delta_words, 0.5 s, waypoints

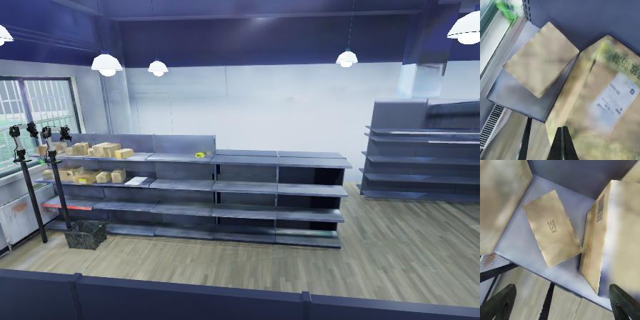R -2540 851 3573, -17 86 48, 95 2 31, 94. L -3012 809 3632, 4 85 52, 92 -24 32, 0. Camera 1066, 0 30 95, 100 0 0

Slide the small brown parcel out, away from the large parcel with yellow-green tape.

R left 61 down 93 away 90 tipaway 6 ccw 24 tipleft 3 L right 4 down 81 away 108 tipaway 3 ccw 28 tipright 16 open 1
